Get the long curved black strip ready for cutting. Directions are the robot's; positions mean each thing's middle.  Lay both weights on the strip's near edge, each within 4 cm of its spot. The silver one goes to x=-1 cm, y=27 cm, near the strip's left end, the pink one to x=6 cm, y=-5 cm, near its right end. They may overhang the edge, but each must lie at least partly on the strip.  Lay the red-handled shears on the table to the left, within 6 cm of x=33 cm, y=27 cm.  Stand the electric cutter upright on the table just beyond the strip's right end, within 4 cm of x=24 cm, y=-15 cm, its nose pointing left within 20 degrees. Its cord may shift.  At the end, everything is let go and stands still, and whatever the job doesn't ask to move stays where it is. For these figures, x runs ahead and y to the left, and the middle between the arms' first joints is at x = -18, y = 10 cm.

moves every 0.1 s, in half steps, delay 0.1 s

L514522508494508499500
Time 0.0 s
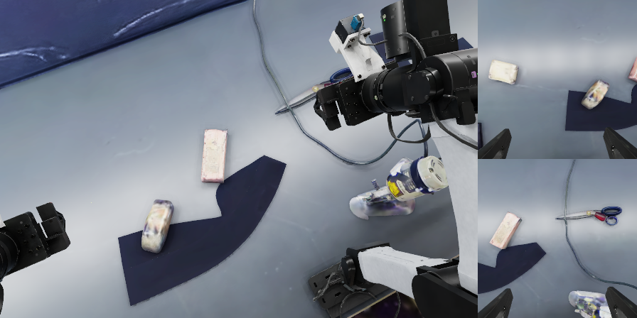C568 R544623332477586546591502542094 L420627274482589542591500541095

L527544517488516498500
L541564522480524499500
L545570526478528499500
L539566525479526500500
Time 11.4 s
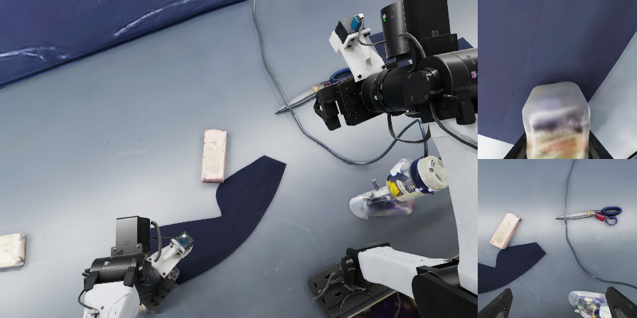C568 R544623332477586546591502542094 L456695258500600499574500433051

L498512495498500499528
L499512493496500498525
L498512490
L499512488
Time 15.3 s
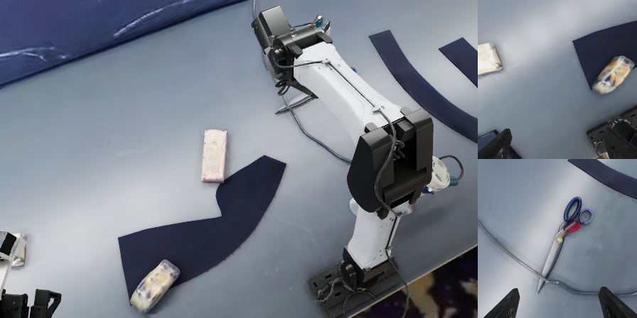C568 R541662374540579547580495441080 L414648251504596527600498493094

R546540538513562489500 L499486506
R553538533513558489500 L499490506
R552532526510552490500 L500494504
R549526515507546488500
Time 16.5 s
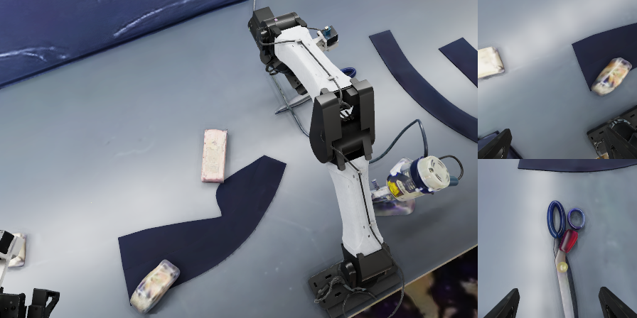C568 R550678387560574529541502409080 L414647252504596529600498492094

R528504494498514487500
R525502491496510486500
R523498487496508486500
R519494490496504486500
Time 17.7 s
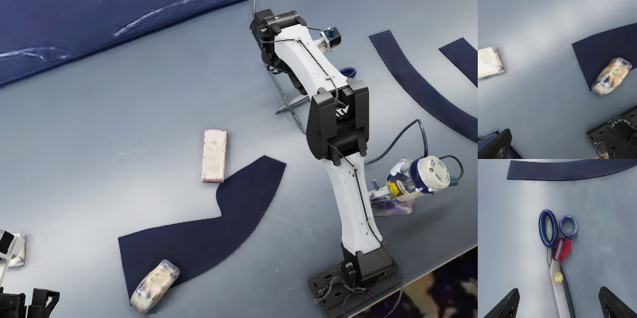C568 R553678387567571524534499406080 L414647252504596529600498492094

hold
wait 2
R514524508
R529550513
R529546513
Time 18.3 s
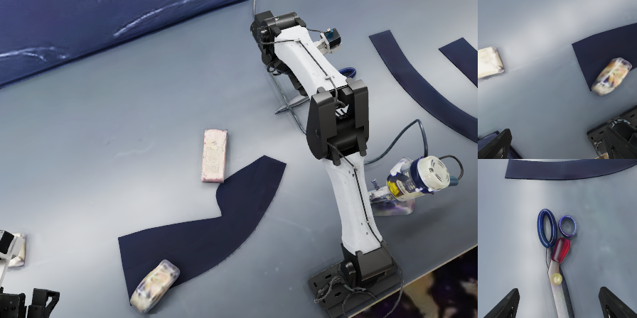C568 R555681386567570523534498406080 L414647252504596529600498492094

R527540521505500503500
R517530527509498505500
R515536526507498504500
R509530521505496503500
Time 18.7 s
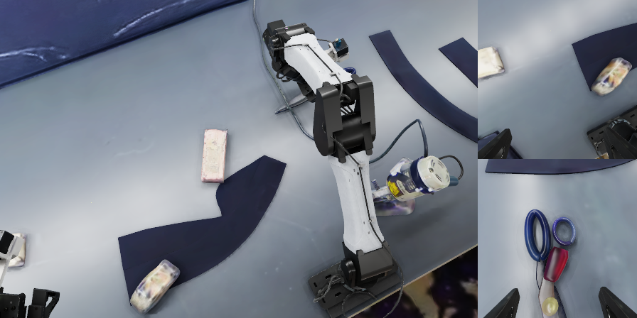C568 R561689387568570520531497405080 L414647252504596529600498492094

R506528519504496502500
R506530514
R509530514
R508530511
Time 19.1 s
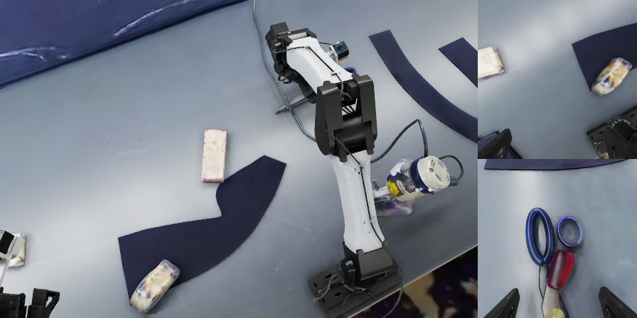C568 R563692389568571521531499405080 L414647252504596529600498492094

R504526509
R502524510
R502524508
R504526509
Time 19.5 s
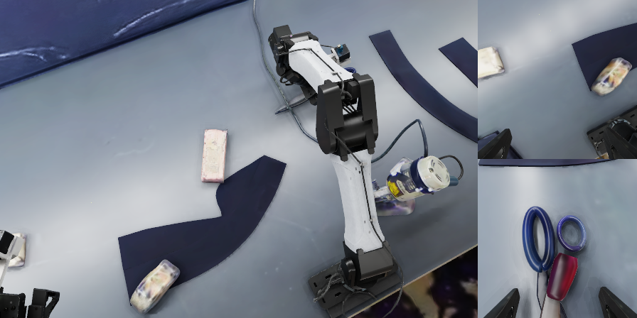C568 R564695390568570522531499405080 L414647252504596529600498492094

R503522506
R501516507
R497510505
R495508504
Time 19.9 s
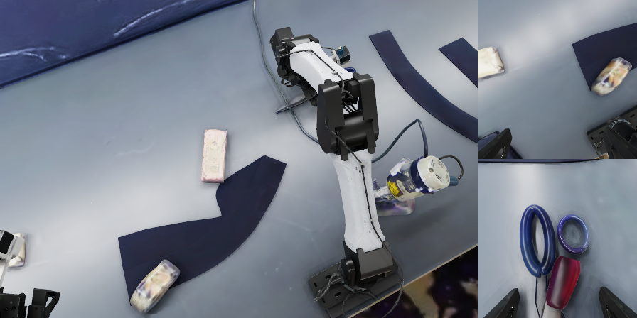C568 R565697390568570522531499405080 L414647252504596529600498492094

R495508504
R495508504
R496508503
R497508501
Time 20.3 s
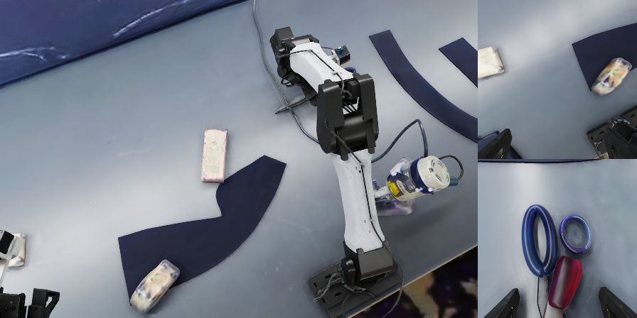C568 R565697390567570522532499405080 L414647252504596529600498492094

R497506501
R497502501
hold
hold
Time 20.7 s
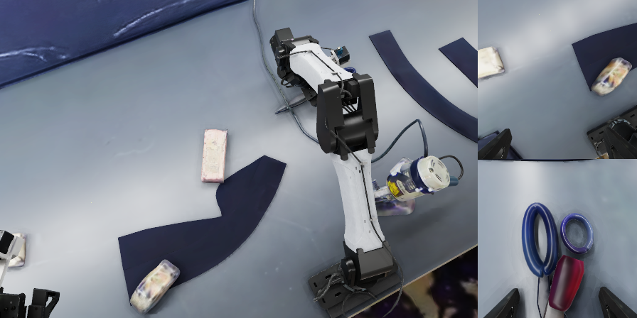C568 R565698391567570522532499405080 L414647252504596529600498492094

R500502500499500502460
R500502500499500502460
R498500499499500502460
R498500499499500502460
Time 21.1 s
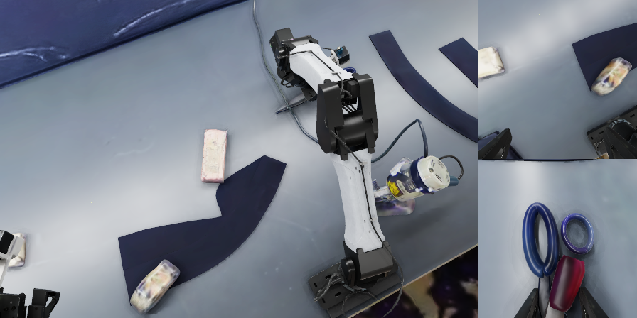C568 R565698391567570523533499405040 L414647252504596529600498492094

R498500499499500502462
R499500497499500502462
R498500499499500502462
R509496505
R519492510
R536490522
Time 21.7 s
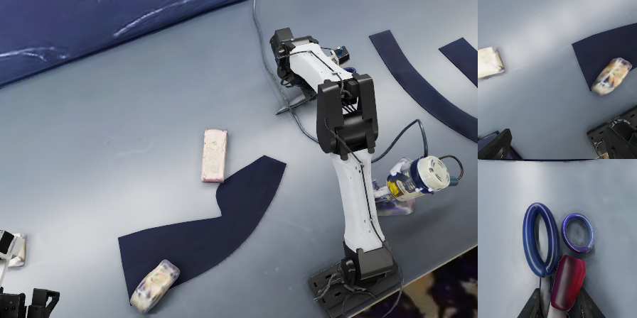C568 R565698391567570523533499406038 L414647252504596529600498492094

R553488533
R566486542
R570486547
R564474546
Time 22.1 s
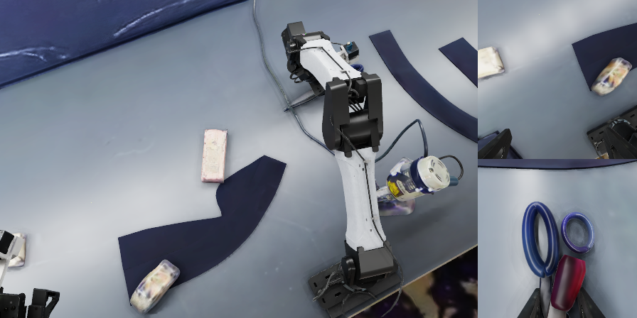C568 R572698395566572521532498405038 L414647252504596529600498492094

R556462544
R539438532504496497490
R527414526505496496490
R514392516507498495490
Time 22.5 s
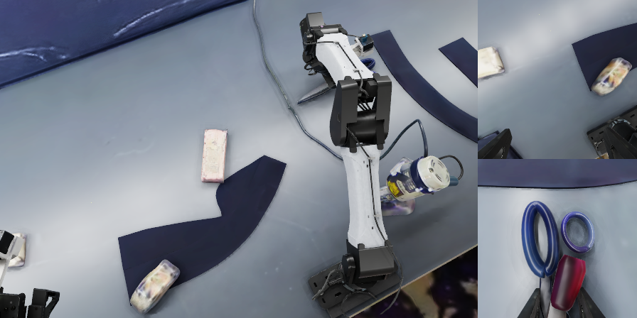C568 R581697399565574519532497405038 L414647252504596529600498492094

R509376514510498494490
R504398509509500491490
R504428505507500490490
R506452501506500489490
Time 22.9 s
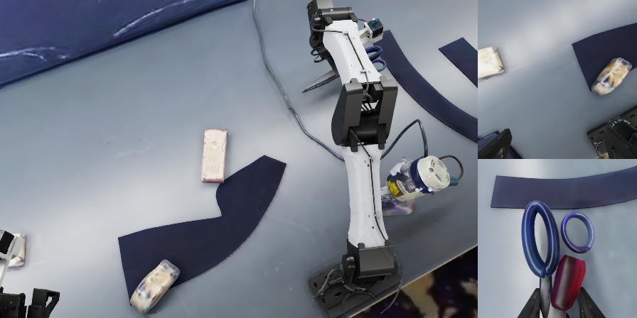C568 R582686401564574521533498405038 L414647252504596529600498492094

R506466501505500491490
R506464506507500490490
R506464510509502491490
R506464510511502492490
